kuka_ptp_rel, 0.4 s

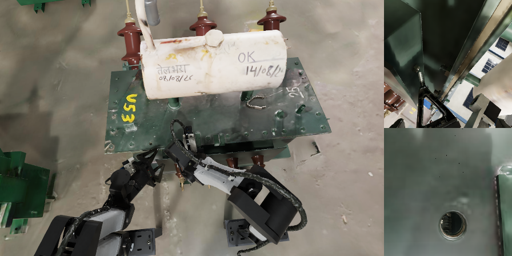R joints 44 101 49 -13 23 39, 306 -26 -34, 54 -1 -84, -1 -100 1, 15. L joints -14 84 3 58 24 -108, 275 92 18, 72 -60 -35, 53 16 83, 76. Camera 58 -22 803, 38 -2 -92, -10 -100 -1

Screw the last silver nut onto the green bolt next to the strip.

R: PTP_REL {A1 -0.20, A2 0.41, A3 -0.28, A4 0.68, A5 -0.08, A6 -0.21}
R: GRIP(0.0)
L: GRIP(75.9)
